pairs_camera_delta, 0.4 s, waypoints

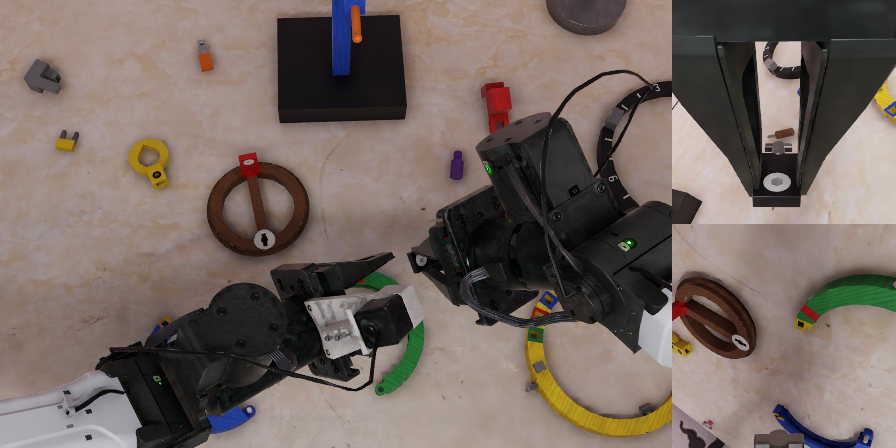R 86 30 731, -50 6 86, 36 92 15, 19. L 44 52 724, 78 -39 49, 36 92 15, 34. Camera 845, 0 -39 -92

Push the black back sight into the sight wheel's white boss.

R: position x=+0 y=+0 z=+0 rotation rx=+0.1 ry=-0.3 rz=-0.8 grip=-13 | L: position x=+13 y=-12 z=+0 rotation rx=+0.6 ry=+0.9 rz=-0.2
